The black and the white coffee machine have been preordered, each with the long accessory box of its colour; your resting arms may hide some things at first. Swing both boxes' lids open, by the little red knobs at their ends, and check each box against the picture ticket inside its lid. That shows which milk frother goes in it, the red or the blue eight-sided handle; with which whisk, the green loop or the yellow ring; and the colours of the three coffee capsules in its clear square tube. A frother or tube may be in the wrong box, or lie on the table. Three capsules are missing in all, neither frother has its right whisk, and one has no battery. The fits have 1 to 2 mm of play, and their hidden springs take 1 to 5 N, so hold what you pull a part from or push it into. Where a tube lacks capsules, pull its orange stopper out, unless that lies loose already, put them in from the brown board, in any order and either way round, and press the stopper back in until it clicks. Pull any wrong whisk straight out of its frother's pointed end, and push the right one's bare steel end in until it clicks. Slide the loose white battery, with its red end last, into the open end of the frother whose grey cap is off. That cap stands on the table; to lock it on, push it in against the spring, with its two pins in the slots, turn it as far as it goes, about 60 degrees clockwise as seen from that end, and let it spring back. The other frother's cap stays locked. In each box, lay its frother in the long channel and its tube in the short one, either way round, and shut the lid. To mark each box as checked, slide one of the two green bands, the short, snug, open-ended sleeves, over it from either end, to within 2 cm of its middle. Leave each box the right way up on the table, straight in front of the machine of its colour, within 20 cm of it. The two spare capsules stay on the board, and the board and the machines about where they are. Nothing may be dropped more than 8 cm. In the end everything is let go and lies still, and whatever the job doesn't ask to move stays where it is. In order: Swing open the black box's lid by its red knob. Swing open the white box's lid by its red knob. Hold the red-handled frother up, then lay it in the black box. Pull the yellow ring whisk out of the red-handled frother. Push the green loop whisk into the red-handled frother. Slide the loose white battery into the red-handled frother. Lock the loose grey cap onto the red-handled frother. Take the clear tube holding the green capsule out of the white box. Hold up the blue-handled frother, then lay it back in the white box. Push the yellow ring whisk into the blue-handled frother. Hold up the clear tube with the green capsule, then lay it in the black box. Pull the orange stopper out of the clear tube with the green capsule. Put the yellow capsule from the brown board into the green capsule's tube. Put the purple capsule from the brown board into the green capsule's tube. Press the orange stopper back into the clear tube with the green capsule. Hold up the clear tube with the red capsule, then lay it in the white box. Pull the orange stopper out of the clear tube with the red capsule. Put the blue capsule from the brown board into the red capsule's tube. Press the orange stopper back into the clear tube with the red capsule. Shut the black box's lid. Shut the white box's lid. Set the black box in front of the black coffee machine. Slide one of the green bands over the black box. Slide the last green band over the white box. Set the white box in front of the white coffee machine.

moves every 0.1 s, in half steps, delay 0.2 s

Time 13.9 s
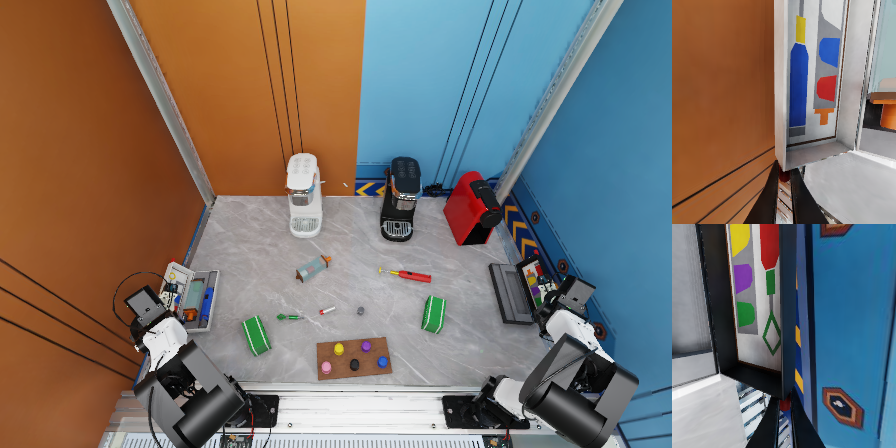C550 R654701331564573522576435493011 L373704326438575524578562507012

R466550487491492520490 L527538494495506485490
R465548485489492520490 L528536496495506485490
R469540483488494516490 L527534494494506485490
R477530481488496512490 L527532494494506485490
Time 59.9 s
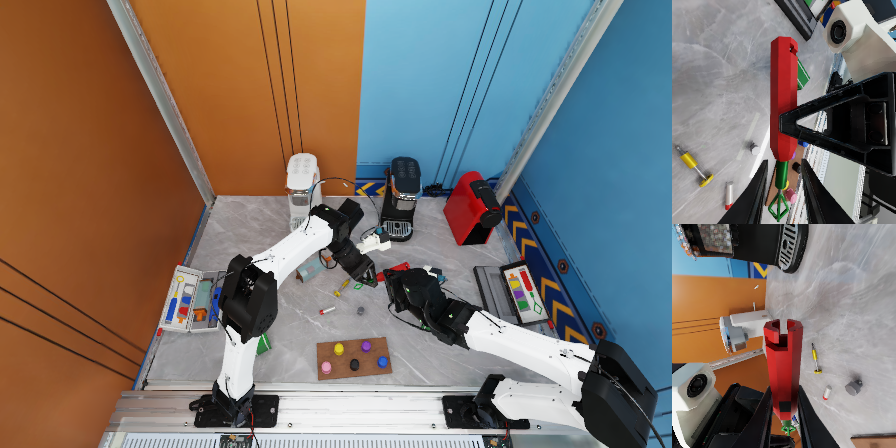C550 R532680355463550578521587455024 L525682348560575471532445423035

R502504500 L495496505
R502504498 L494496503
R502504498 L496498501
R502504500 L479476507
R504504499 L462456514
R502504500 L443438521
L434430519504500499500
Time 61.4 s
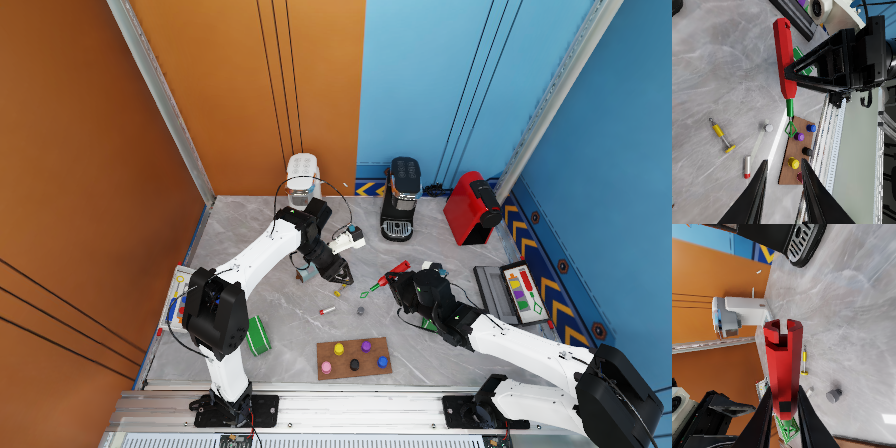C550 R535684355451548573541586471024 L509678348565574483531453417035

R483482495540444485490 L482510511526496496500
R483486493540444483490 L482508513526496496500
R482494491538442482490 L484510513526496496500
R482496491536442482490 L483514509526496496500
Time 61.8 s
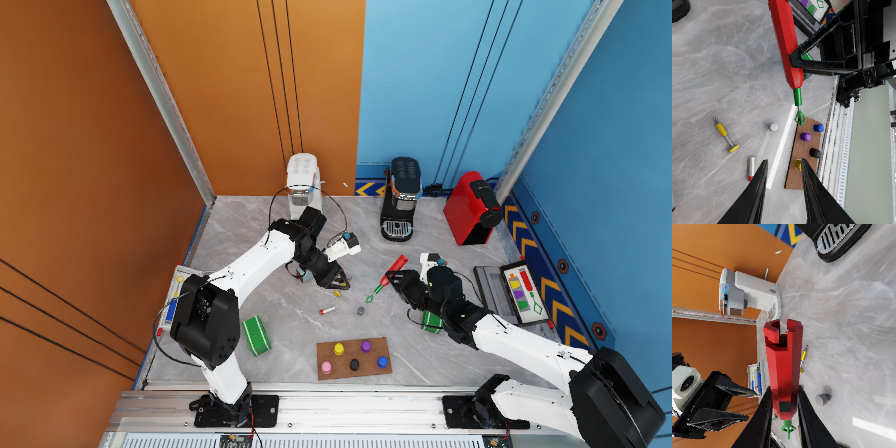C550 R535683356438542566554584497024 L506682347568573489531459414035

R484494490538442482490 L483514509526496496500
R482492489538442484490 L482512511526496498500
R482486489540442483490 L482510515526496498500
R480482491540442485490 L482510515526496498500
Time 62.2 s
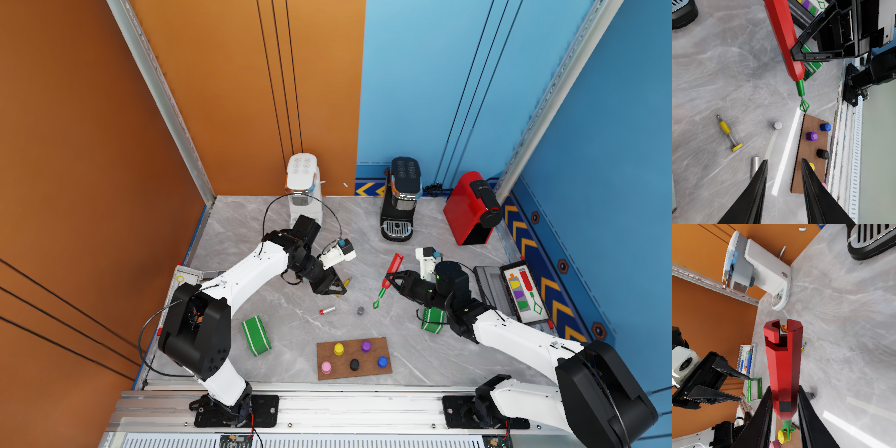C550 R535686356427542554560577520024 L504686346569572495530464412035

R483478495540442485490 L482512511526496496500
R485484492538442484490 L482514511526496496500
R488492488536442482490 L484512511526496496500
R489498484534442482490 L484510513526496496500
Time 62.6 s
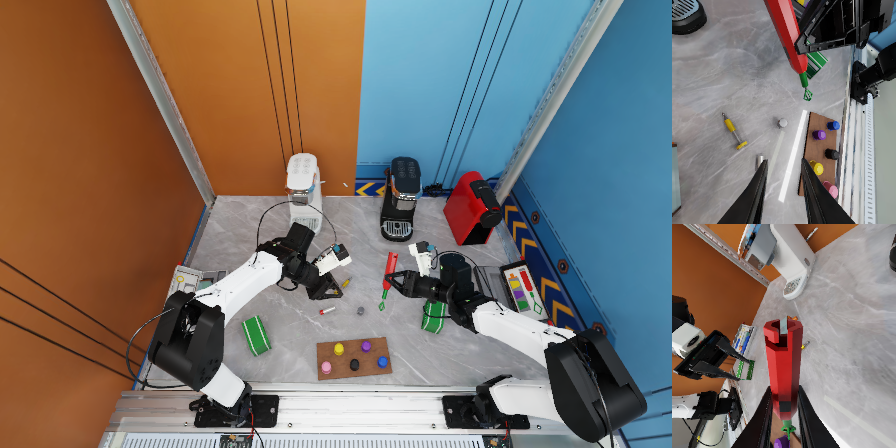C550 R534685357419541543558567547024 L501689345571570500531470410035

R491502481532442483490 L484510515526496498500
R493506481530442483490 L484510515526496498500
R495506481530442483490 L482514513526496498500
R497508478528442483490 L482516513526494496500
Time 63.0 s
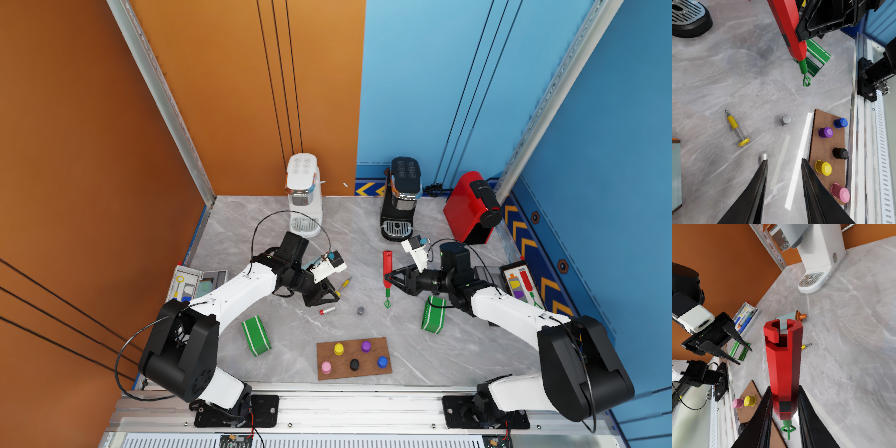C550 R534685357415543531552554566024 L500692345572569505530475408035

R498508476526444484490 L480518513526494496500
R500510474524444484490 L482516515528494496500
R501512471524444484490 L482514515528496496500
R501512471522444484490 L484514515528496496500
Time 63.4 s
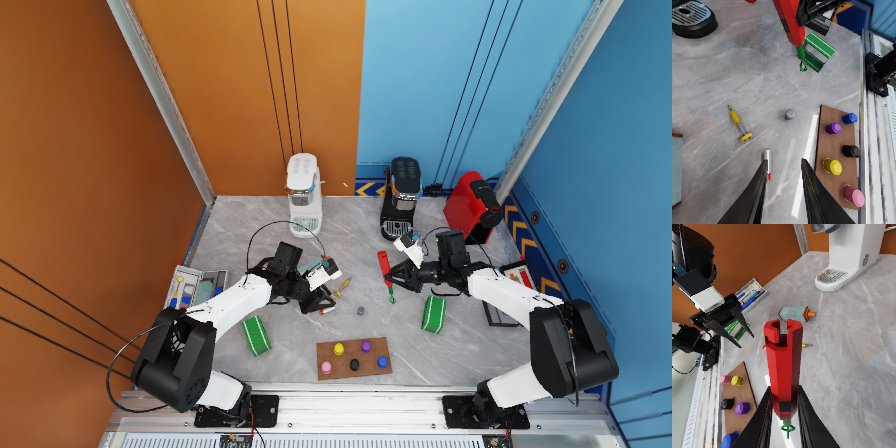C550 R534685358415550515536535587024 L496697343574566511531481407035

R503512469520446485490 L484516515528496496500
R503510469520446485490 L484516515526496496500
R505512469518448485490 L484518515524496496500
R505514471518448483490 L486518516524496496500
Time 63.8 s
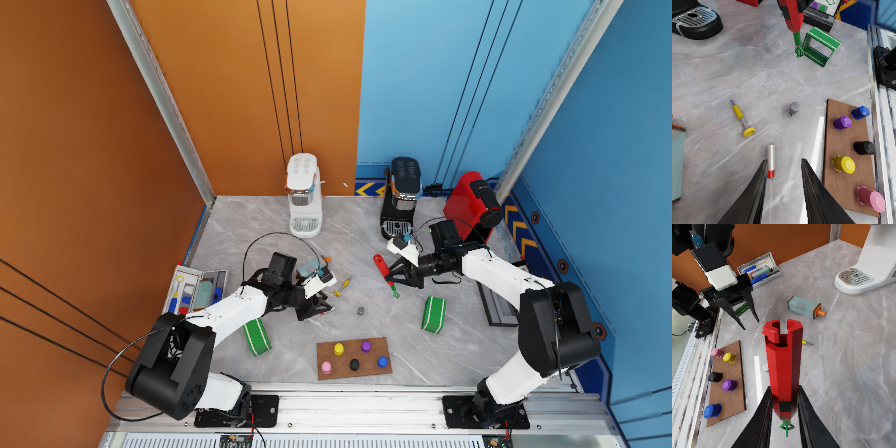C550 R534686358418557503516518597024 L494702342575564516532487406035

R505514471510462488490 L490508516520496497500
R507514470508466489490 L492508515518498497500
R505512471506468489490 L492508515518498497500
R502510475506468489490 L490514512516498497500
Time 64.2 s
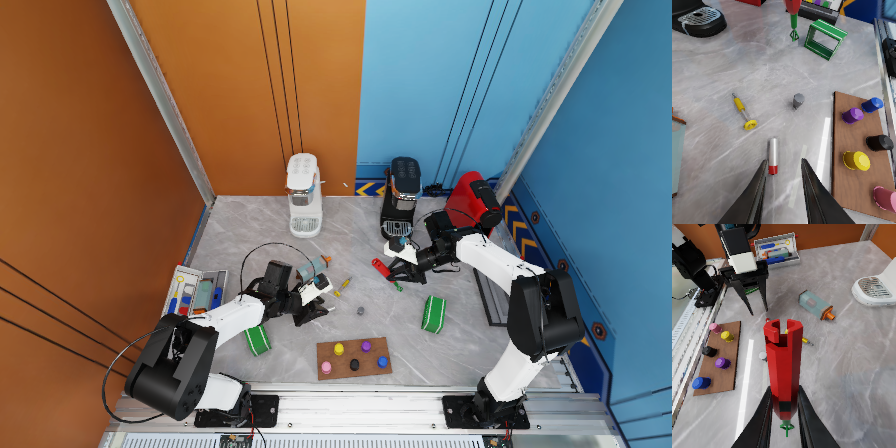C550 R535687357423564495499506600024 L492705343576562521533492406035

R498510478501476492490 L493512507512498500500
R500510476499478492490 L493510509510498498500
R500510476499478492490 L495512509510498498500
R501508480501476492490 L493518505508498499500
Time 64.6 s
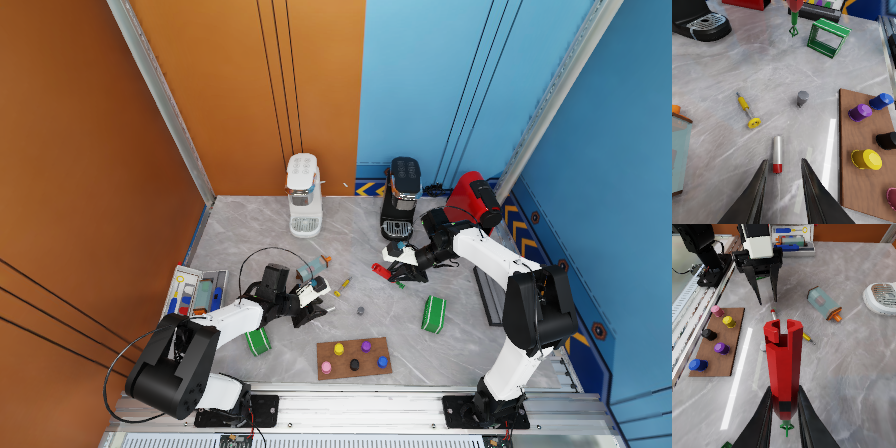C550 R535687357427568492489500599024 L491707343576561523533495406035

R500508478501476492490 L490520504508498499500
R500508478497480492490 L493512505508498499500
R500508478493488495490 L495506507508498499500
R498508478489492498490 L499500506506500499500
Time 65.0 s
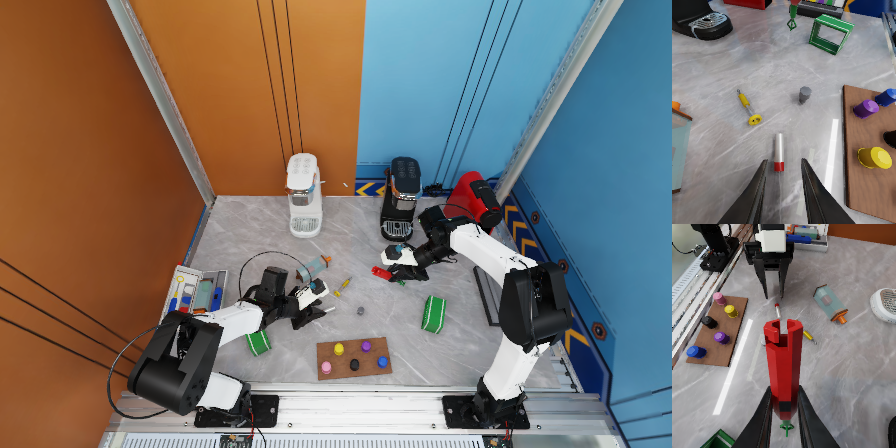C550 R536688357431572489478494597024 L490710343576560525534497406035

R498506478488496500490 L499500504
R497506478486496500490 L498502502
R497506480486498500490 L498502502
R495504483488498502490
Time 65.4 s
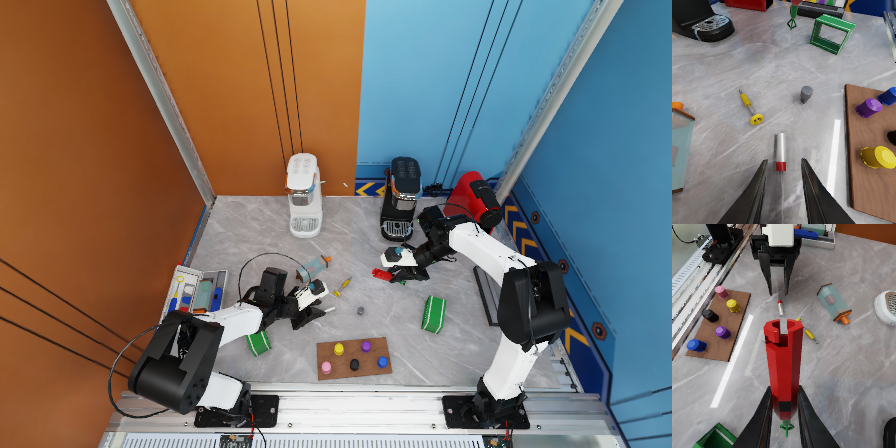C550 R536688357432572488476494597024 L490710343576560526534498406035

R496498488492500503490
R497496492
R495494497
R495496497
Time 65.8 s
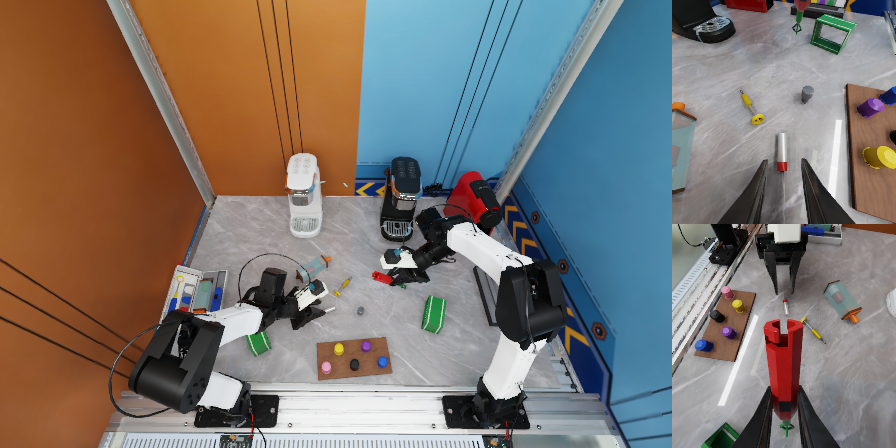C550 R536689355433572484475499597024 L490710344576559527534499406035

R496496499
hold
hold
hold
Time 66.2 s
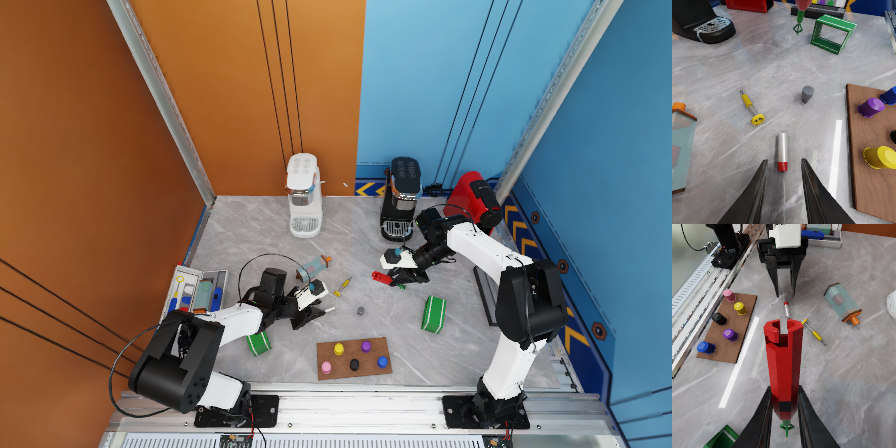C550 R536689355432571483475499597024 L490710344576559527534499406035

hold
hold
L501512504
L503524506500498500500
L503530506
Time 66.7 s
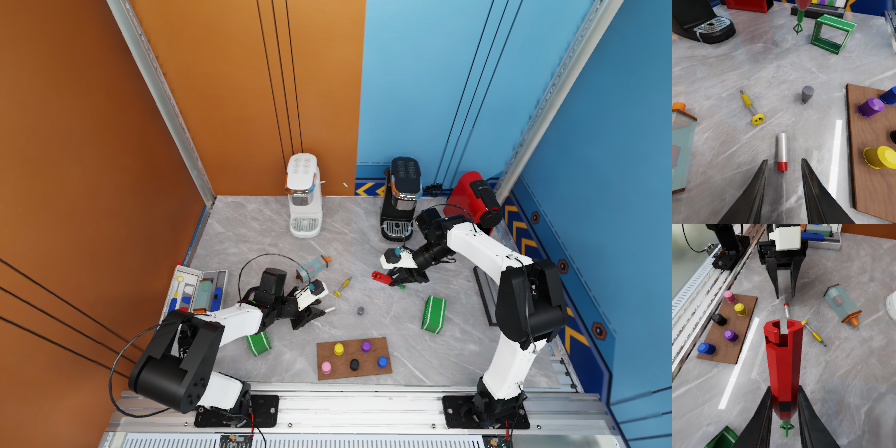C550 R535688355432571483475499597024 L490710344576559527534499406035

L503524506
L504514510506498499500
L504504512506498499500
L504506510
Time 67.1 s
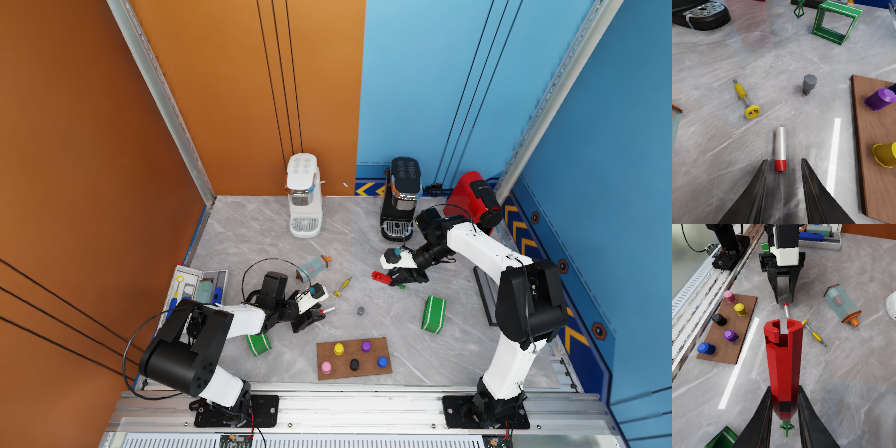C550 R535688355432571484475499597024 L490716343576560526534498406035

L501508508
L501514506
L501516504
L501510506
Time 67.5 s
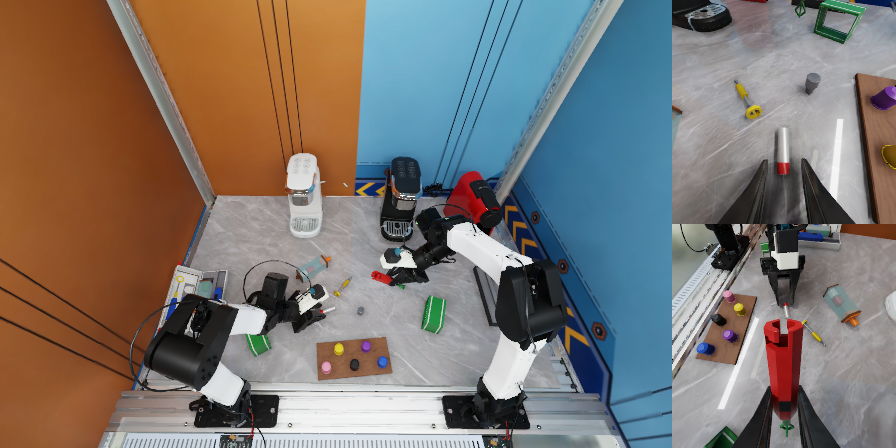C550 R535689355432571484475499597024 L490718344576560526534498406035

L503502506
hold
hold
hold
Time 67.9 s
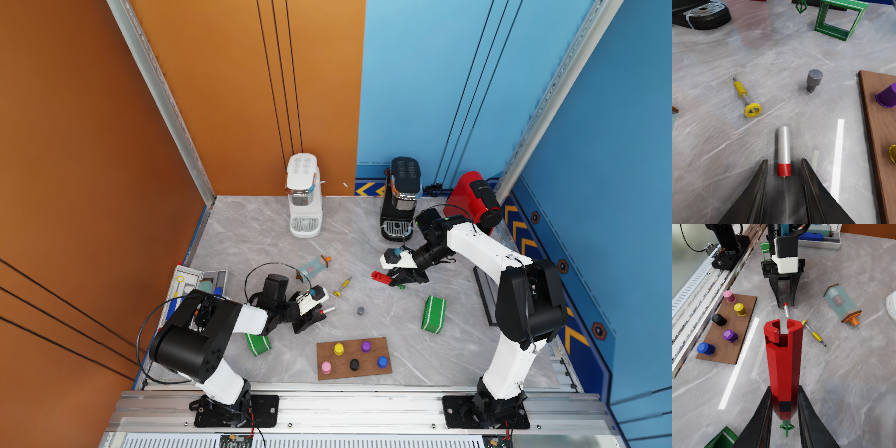C550 R535689355432571484475499597024 L490718344576559527534499406035

hold
hold
L499502504
hold
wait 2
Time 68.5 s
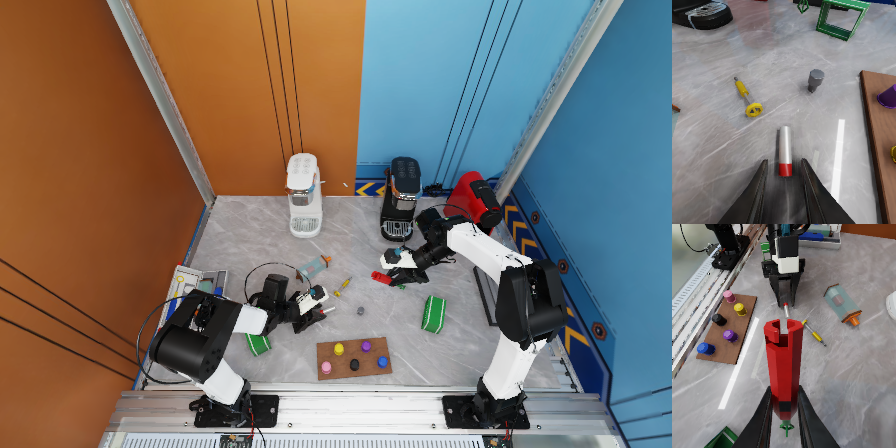C550 R535689355432571484475499597024 L490718345576559528535499406035

hold
hold
L502504498500500500487
L504506497500500500487
L504506497498502500493
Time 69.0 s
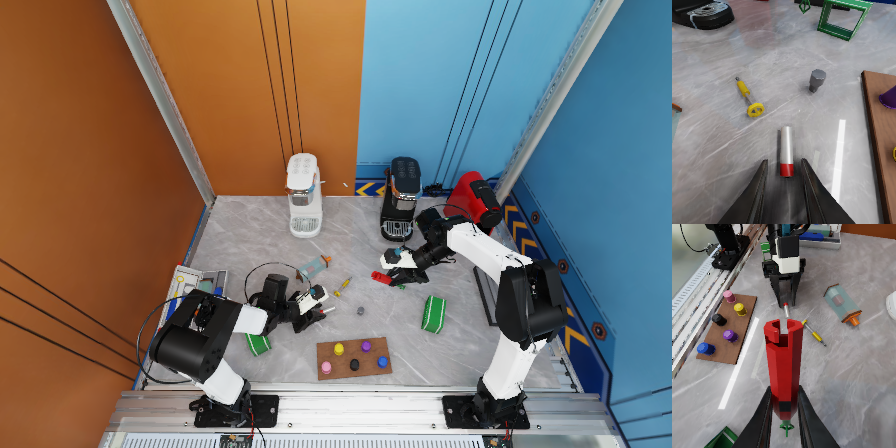C550 R535689355432571484475499597024 L490718345576559528535500406030

L501506494
L499506494
L499506492
L499506492
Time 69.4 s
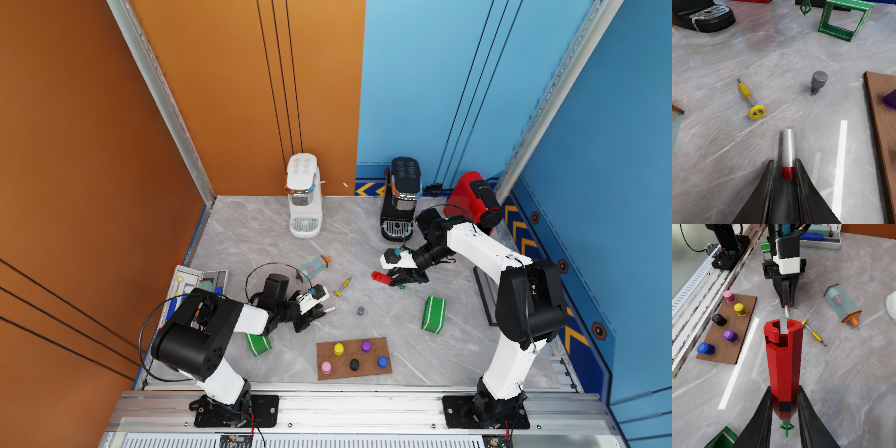C550 R535689355432571484475499597024 L491718346576558529535500406022

L499506494
L499506494
L499506494
L499506492
L499506494
L499504494
L499504496498500500478
L499504496498500500478
L497504496498500500487
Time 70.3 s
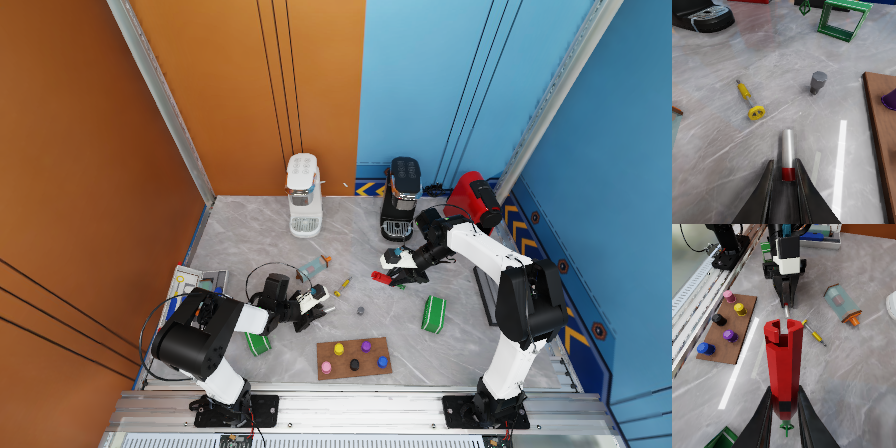C550 R535689355432571484475499597024 L491718346576558528534500406013

L497504496498500500488
L497504496498500500488
L499504496
L499504496
L500474498
L498444500500498500490
L509406503
